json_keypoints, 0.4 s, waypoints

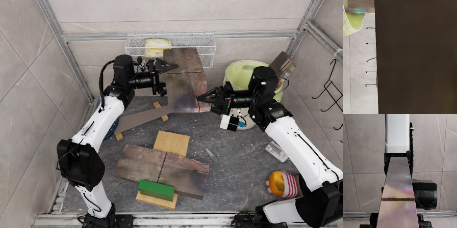R 272 -51 452, -6 100 -1, 4 1 100, 19. L 413 32 439, 19 -98 -2, 7 -1 100, 80. Camera -134 34 876, 64 1 -77, 0 -100 -2
{"right": {"points": [278.8, -171.3, 452.4, 271.3, -51.6, 432.1, 272.8, -51.3, 471.1]}, "left": {"points": [390.2, 149.9, 441.1, 416.2, 31.7, 488.9, 409.6, 32.4, 388.7]}}

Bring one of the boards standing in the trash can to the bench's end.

{"right": {"points": [279.3, -171.3, 451.6, 271.7, -51.6, 440.9, 272.3, -51.4, 460.9]}, "left": {"points": [392.4, 149.4, 442.3, 422.3, 32.7, 491.1, 415.1, 32.0, 391.3]}}
